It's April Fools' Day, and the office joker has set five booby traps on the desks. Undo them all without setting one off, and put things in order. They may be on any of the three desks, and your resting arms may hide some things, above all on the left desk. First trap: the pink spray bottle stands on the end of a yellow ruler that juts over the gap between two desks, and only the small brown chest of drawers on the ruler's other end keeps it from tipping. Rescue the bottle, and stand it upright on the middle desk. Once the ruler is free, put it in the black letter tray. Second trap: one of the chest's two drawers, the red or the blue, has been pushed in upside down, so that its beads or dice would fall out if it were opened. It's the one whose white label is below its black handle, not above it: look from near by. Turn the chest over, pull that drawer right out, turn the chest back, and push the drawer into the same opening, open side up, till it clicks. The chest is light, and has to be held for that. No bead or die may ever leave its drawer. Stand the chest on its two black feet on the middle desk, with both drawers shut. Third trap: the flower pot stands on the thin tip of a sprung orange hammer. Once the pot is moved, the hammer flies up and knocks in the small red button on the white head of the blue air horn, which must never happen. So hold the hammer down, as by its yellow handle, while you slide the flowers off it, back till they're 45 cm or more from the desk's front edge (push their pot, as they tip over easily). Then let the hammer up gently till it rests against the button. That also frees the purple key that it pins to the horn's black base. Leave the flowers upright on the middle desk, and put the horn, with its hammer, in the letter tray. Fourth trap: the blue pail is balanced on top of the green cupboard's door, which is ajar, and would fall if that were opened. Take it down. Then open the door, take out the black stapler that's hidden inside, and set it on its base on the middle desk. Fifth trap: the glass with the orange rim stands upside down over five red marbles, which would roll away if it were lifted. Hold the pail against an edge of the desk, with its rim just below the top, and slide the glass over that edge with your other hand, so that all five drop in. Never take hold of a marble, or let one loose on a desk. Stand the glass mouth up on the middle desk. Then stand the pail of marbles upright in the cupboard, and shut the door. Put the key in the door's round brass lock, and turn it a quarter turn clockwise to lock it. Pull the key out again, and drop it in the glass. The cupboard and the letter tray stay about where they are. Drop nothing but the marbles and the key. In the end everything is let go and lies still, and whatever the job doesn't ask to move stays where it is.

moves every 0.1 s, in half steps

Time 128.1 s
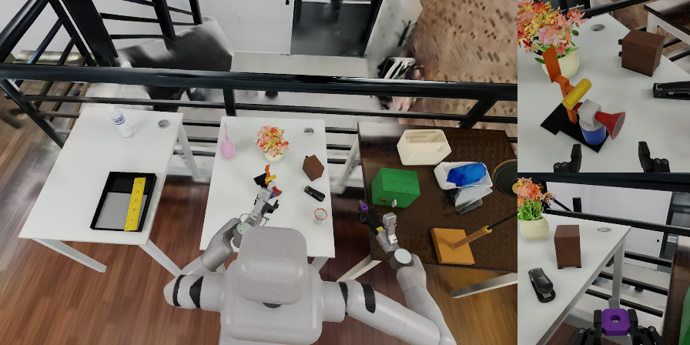C558 R628795387472515595596496528028e636743259 L520788394536542583591504459062e436783294

R623550494506560506490 L536602512514452491500
R616544496506556506490e450568484 L535612513519454489500
R589534506506542506490e456564501 L527604509518464491500e582514474
R570530511506534506490 L524588506512472493500
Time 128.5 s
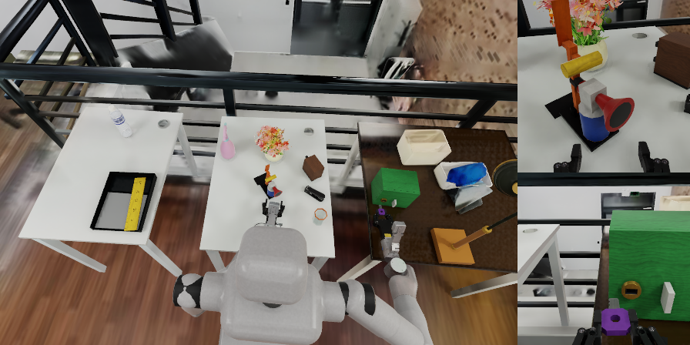C558 R650804386507510599600499494028e628754256 L524805398511527596599500489062e453788287

R540518517505520502490 L512550504506484498500
R516514520503508501490 L510522498
R505504515
R503500508 Le491500510
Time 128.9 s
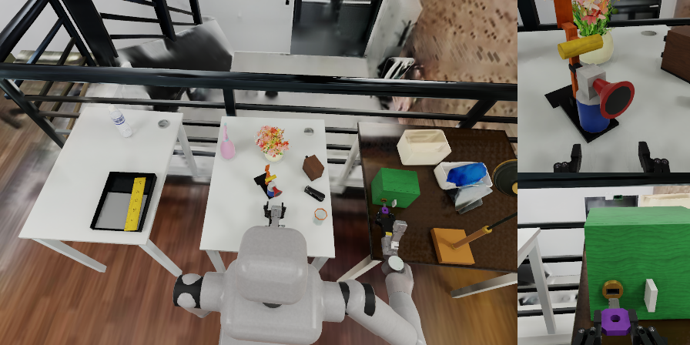C558 R654806389513509599599500487028e626758259 L526810398506526596600500493062e458788287

Le491500510
hold
hold
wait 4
R501500504
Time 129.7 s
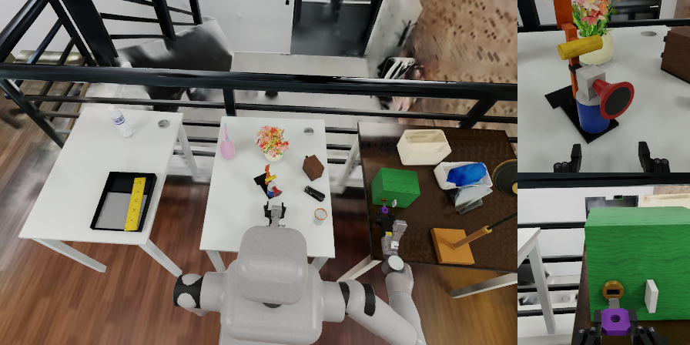C558 R654806389513509599599500487028e626758260 L526809398507526596600500493062e457788288

R501500508
R502498512
R502498512500502500490
R502498512
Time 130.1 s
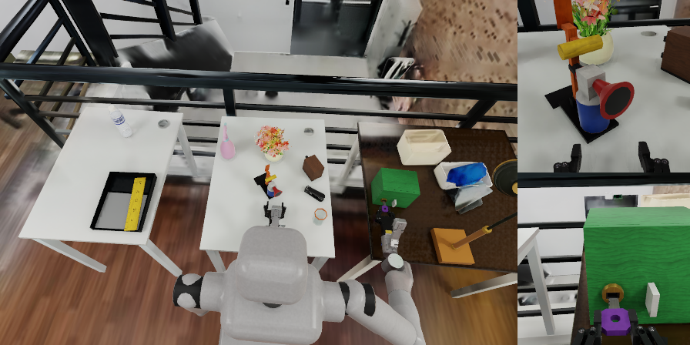C558 R654806391513509599599500487028e626759261 L526809398507526596600500493062e457788288

R501500515
R503500514
R503500514
R503500514
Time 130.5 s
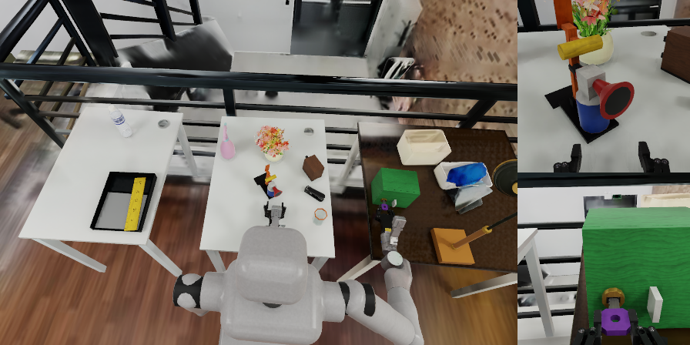C558 R654807393514509599599500486028e625760263 L526809398507526596600500493062e457788288

R501500515
R501498515
R501500515
R502500512
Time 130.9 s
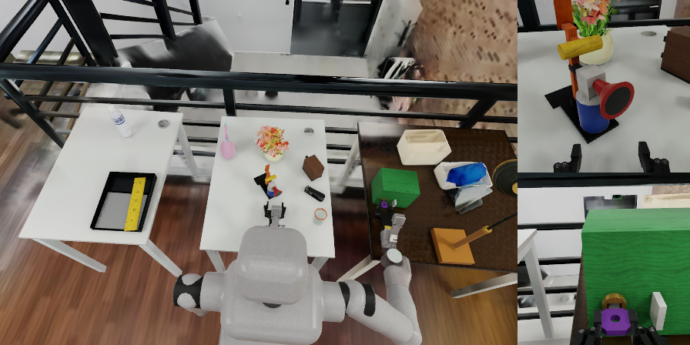C558 R654807396514509599599500486028e625761266 L526809398507526596600500493062e457788288

R502498510
R502498506
R501500502
hold
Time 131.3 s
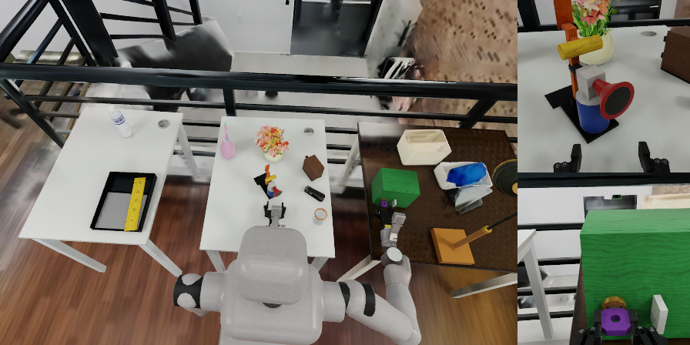C558 R655807397514509599599500486028e625761266 L526809398507526596600500493062e457788288

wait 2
R500500500500500513490 L498502507
R498500501503500525490 L497506514500496500500
R501500502505502538490 L496508523500492500500
R501500502507502549490 L496506529502492499500
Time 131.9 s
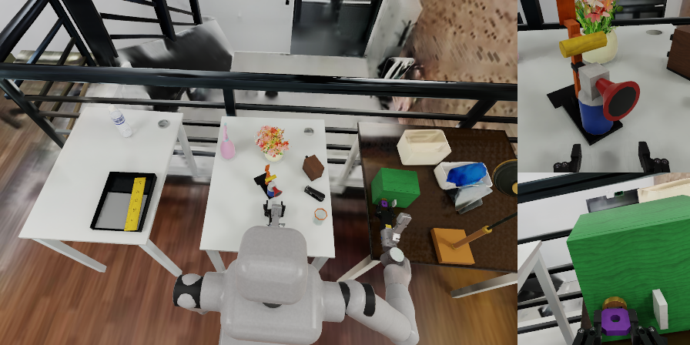C558 R654807397512509599597521486028e624762266 L525811401504526597600500496062e459788291

R501500502506500553490 L494504536502490499500e514496538
R500500500507500555490 L493506539500488500500e516494543
R500500500508500557490 L498502541500488500500
R500500500508502557490 L498504541500488500500
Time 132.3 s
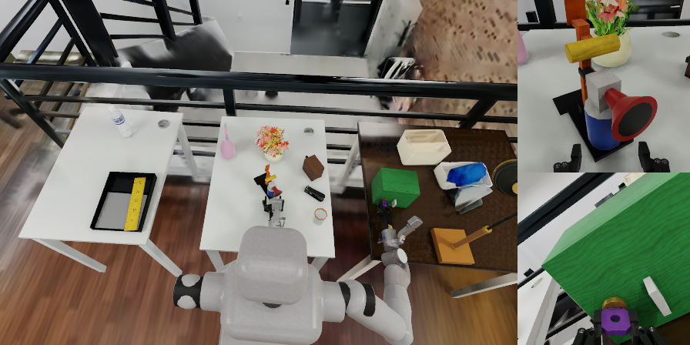C558 R654806398508508599580558489028e621765267 L523813408495526596600501505062e463787298

R500500500507502555490 L494504543502486499500
R499500498505500556490 L494504543502486499500e527488545
R501500497506500557490 L497502537499488498500e521486546
R501502497508500557490e477520506 L498498535500492500500
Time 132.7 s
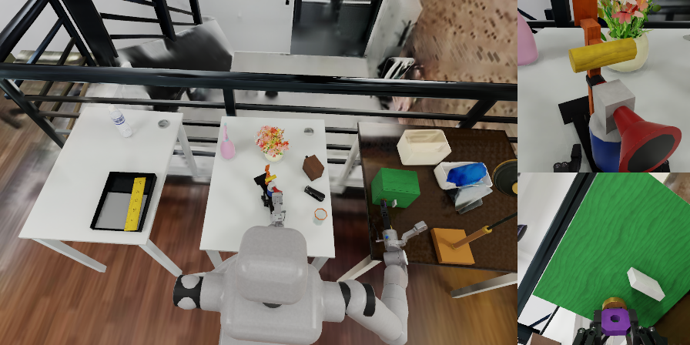C558 R654806397505506600550586492028e618768268 L522814416487526596599500514062e468785305

R499502498508500557490e474522510 L501498525500494500500
R499502498508502557490 L498500518500494500500
R500502500506502553490 L502498510
R500502500506500551490 L501498504e494494519
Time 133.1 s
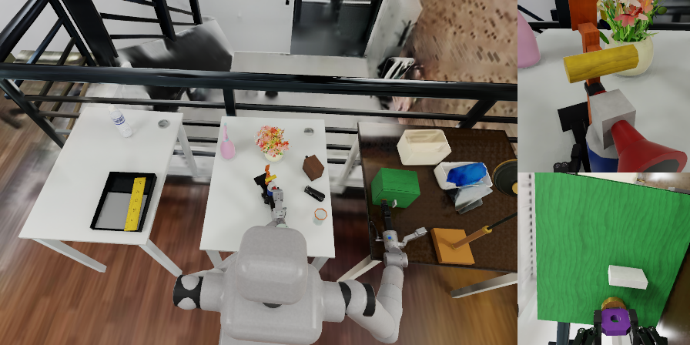C558 R654806397504502600513599497028e614771269 L521815418484526595599500517062e471784308

R500500500505500543490 Le490494521
R500500500504500535490 L501494504
R500502500502500518490 L503496501502500499468
L502498499500500500468
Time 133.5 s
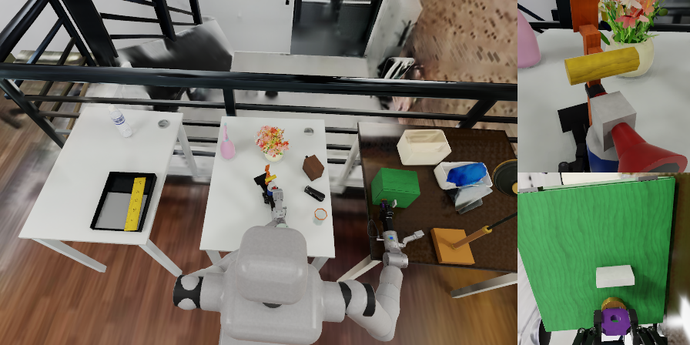C558 R654806397504500600493600500028e613772271 L521814419484526595599500517049e469783310

L502500499500500500478
L502500499500500500486
L502500499500500500486
L502500499500500500486
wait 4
R500500494 L502490499500504500490
R498500488 L500482500500506500490
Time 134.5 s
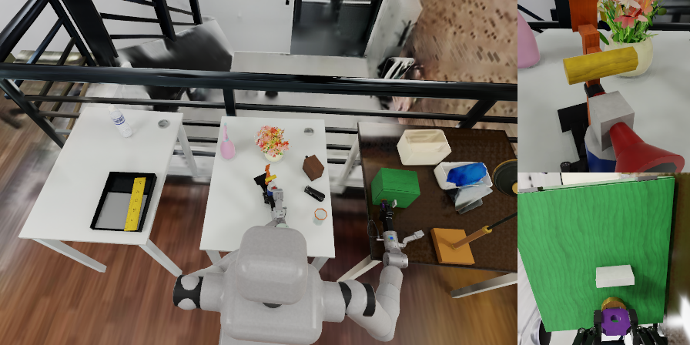C558 R654806397504500600493600500028e612772270 L521814419485526595599500516045e468783309

R496500476499500498490 L489468498502506499490
R497502467499500496490 L480460497
R490500461498498490490 L452460490502498499490
R484498457498494484490 L428464484502492499490
